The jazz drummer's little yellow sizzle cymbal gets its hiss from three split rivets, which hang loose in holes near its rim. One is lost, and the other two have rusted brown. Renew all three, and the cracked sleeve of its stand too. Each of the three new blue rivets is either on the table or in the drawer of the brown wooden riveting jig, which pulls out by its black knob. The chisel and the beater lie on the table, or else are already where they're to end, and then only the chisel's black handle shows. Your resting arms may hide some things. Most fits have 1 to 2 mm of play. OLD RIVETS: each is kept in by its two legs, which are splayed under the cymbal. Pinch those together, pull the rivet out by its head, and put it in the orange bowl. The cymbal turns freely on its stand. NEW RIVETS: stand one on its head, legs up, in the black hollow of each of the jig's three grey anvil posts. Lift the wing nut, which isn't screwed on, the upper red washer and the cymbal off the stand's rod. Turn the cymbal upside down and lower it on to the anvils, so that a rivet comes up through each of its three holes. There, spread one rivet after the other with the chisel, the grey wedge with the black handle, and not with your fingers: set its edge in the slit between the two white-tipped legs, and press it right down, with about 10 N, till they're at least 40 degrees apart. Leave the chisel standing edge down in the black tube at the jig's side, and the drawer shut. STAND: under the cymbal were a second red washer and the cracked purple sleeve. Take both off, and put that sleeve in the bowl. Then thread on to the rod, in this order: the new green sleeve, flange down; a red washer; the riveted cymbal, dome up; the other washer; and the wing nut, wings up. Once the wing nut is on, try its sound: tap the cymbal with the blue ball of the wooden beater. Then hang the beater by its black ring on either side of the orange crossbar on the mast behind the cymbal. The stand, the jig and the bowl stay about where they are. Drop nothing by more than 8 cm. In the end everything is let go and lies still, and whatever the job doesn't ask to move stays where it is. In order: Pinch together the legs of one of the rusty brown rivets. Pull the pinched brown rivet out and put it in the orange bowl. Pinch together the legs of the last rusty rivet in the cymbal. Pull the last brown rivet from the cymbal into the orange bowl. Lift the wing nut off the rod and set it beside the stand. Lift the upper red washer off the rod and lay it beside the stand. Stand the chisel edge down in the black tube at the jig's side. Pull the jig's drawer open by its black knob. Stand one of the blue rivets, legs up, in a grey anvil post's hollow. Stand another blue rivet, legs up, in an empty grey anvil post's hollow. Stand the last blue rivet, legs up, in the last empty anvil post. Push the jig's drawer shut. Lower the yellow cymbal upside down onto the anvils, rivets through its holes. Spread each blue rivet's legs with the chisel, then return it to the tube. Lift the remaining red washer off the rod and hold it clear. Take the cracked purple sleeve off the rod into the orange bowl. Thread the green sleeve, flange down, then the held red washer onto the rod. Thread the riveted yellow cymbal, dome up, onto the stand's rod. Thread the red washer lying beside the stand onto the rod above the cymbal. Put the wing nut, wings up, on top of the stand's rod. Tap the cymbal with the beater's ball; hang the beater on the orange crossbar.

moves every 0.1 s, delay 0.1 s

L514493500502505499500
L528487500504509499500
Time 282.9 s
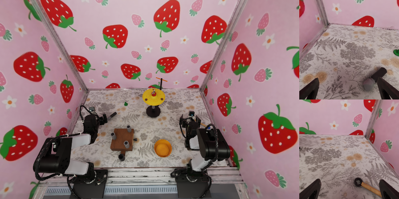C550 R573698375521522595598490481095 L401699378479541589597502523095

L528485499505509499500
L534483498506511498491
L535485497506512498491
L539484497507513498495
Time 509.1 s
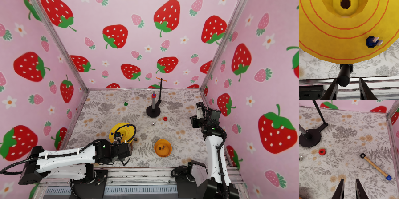C550 R571675356491566575599501511020 L454698308502594535600498498035

L499529500
L498533499
L498535499498500502500
L497537497496500503500
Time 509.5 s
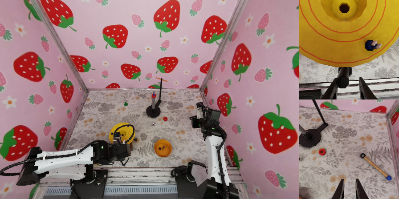C550 R571675356491566575599501511020 L454698309506592538600495498035

L498538496496499503500
L496540496495499504500
L495543496495499504500
L494545495495499504500
L494545495495499504500
L494545495495499505500
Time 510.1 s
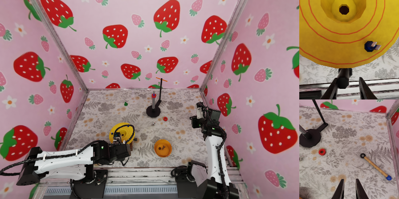C550 R571675356491566575599501511020 L454698309505592539600495497035

L494545495495499504500
L494545495494499504500
L494545495494499504495
L494545495494498504495
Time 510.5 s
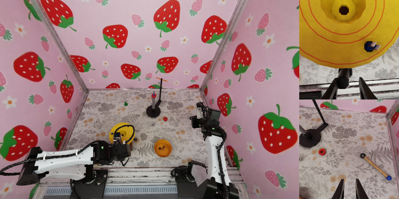C550 R571675356491566575599501511020 L454698309505592539600495497035

L494545495494499504494
L496545495494499504494
L496545495494499503494
L497545494494499503494
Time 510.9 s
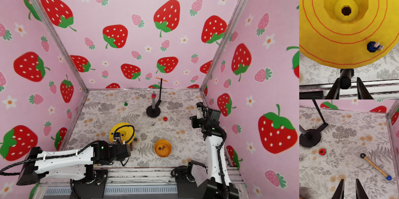C550 R571675356491566575599501511020 L453698309504592540600497497026

L498545494493499502494
L499544494493499502494
L500544494493499501494
L501544494493499501494
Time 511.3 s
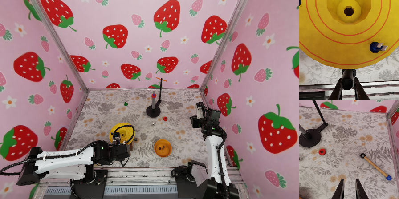C550 R571675356491566575599501511020 L452698309502591540600499497019

L502544494493499501494
L502544494493499500494
L502544494493498500495
L502544494493498500495
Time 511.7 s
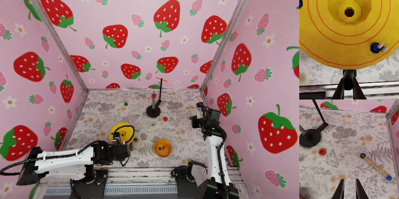C550 R571675356491566575599501511020 L452698311502590543600499498012

L500500500500500500495
L500500500500500500495
L501490498500501500495
L499497496
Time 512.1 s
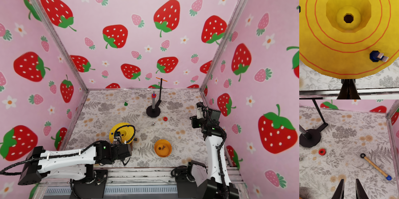C550 R571675356491566575599501511020 L453699312502589545600498499000

L497501496
L498501496
L498501496
L499501496
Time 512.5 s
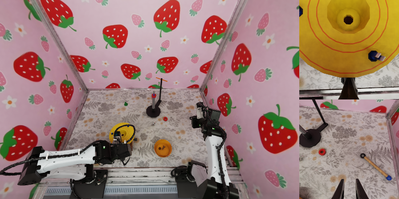C550 R571675356491566575599501511020 L453699312501590544600499499000

L499501497
L499501497
L499501498
L499501498
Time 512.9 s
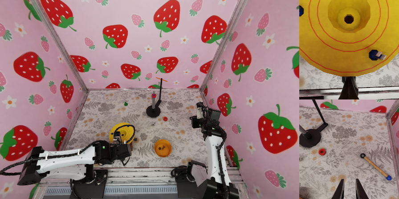C550 R571675356491566575599501511020 L452698312501590544600499498000

L500502499
L500502499
hold
hold
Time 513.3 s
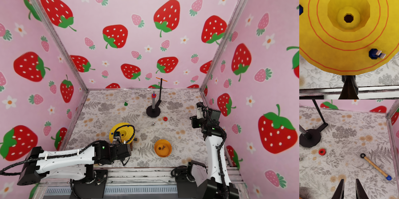C550 R571675356491566575599501511020 L452698311502590544600499498000

L499494498
L499487497
L500487495498500500540
L501488494496499499540
L500493493494498500540
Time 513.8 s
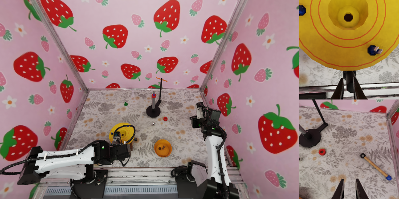C550 R571675356491566575599501511020 L452697310501590543600500497028

L499496492493498501519
L499497491493498501510
L500499491492499501500
L500499493494498500500
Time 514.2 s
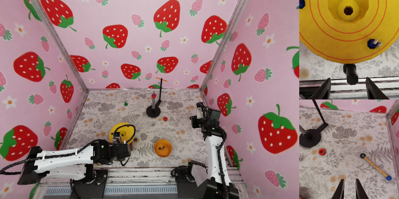C550 R571675356491566575599501511020 L452696308500593537600501496057

L501498496496498500500
L501497499
L502497501
L502497502
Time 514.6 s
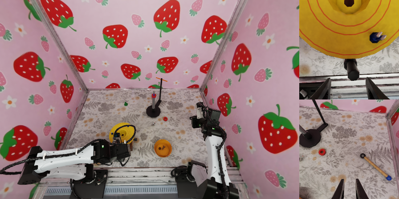C550 R571675356491566575599501511020 L451696306500594533600502496057

L502497502
L501497502
hold
hold
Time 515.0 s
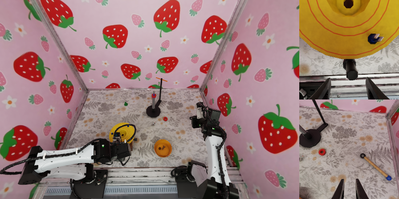C550 R571675356491566575599501511020 L452695306500594533600501498057

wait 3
L504507502501500499500
L506514503502500498500
L507521503
L504527503
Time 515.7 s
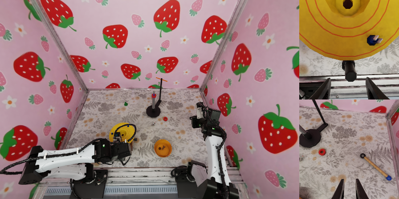C550 R571675356491566575599501511020 L453697307500594533600500498057

L503527502
L503524503
L503518503
L503515502
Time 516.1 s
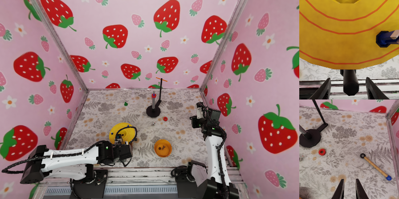C550 R571675356491566575599501511020 L453704307500594533600501498057

L502514502
L500514502
L499515501
L498514501501500501500
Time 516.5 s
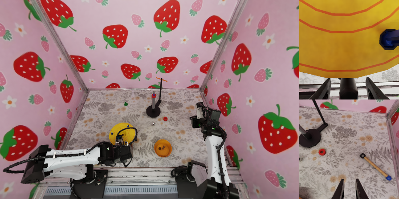C550 R571675356491566575599501511020 L454706307501594533600500498057

L497515501
L497512501
L497509501
L498507501
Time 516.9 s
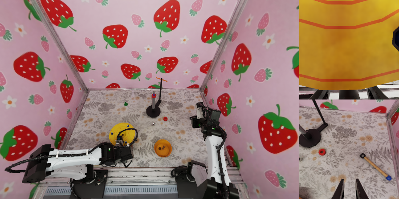C550 R571675356491566575599501511020 L453709307500594533600500498057

L498506501
L497505501
L499502501
hold
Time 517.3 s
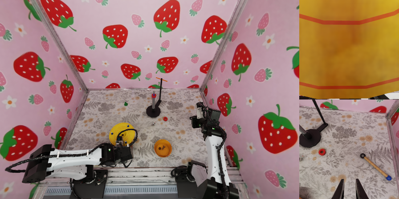C550 R571675356491566575599501511020 L453711307500594533600500498057

hold
hold
hold
hold
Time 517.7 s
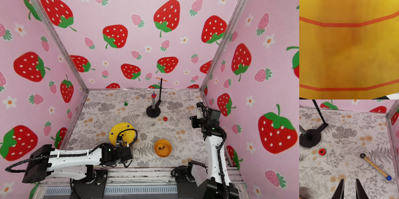C550 R571675356491566575599501511020 L453710307500594534600500499057

hold
L499500500500501500495
L499500499500501500495
L499500499500501500494
L500499500500501500494
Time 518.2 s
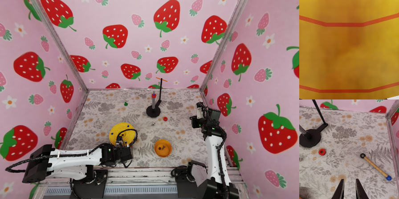C550 R571675356491566575599501511020 L453711307500594534600501499052

L501499500500501500494
L501499500500501500494
L501499500500500500494
L501499500500500500494
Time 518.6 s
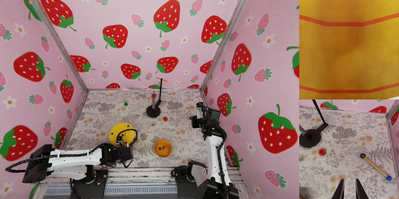C550 R571675356491566575599501511020 L453711307500594534600501499042

L501499500500500500494
L501499500500500500494
L501499500500500500494
L500499500500500500494
